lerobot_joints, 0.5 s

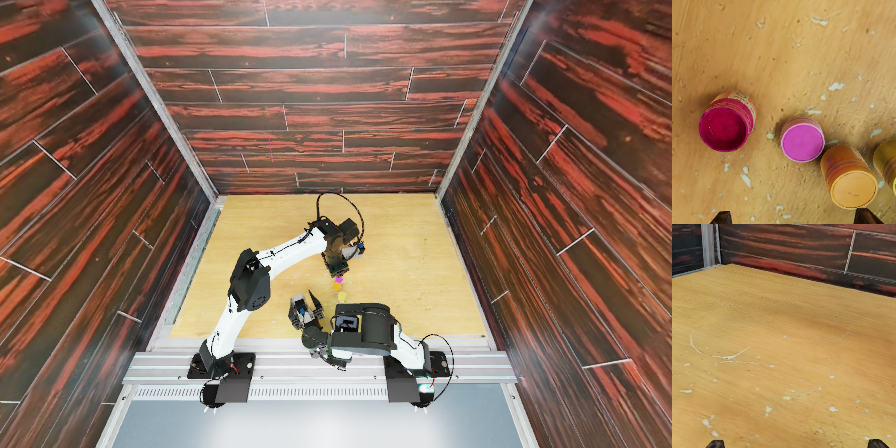R joints 82 124 36 82 60 -1, 195 65 85, 92 38 -7, 39 -91 12, 62. L joints -50 131 119 -71 2 18, 302 -58 88, 4 -11 -99, -92 -39 0, 55. Camera -112 -56 884, 62 0 -79, 0 -100 0
{"right_j1.pos": 82.1, "right_j2.pos": 123.6, "right_j3.pos": 35.8, "right_j4.pos": 81.6, "right_j5.pos": 59.7, "right_j6.pos": -1.2, "right_grip.pos": 68, "left_j1.pos": -49.7, "left_j2.pos": 131.0, "left_j3.pos": 118.8, "left_j4.pos": -71.3, "left_j5.pos": 2.0, "left_j6.pos": 17.5, "left_grip.pos": 61}

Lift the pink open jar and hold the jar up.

{"right_j1.pos": 82.1, "right_j2.pos": 123.6, "right_j3.pos": 35.8, "right_j4.pos": 81.6, "right_j5.pos": 59.7, "right_j6.pos": -1.2, "right_grip.pos": 68, "left_j1.pos": -47.6, "left_j2.pos": 134.0, "left_j3.pos": 121.5, "left_j4.pos": -68.3, "left_j5.pos": 1.3, "left_j6.pos": 8.5, "left_grip.pos": 61}
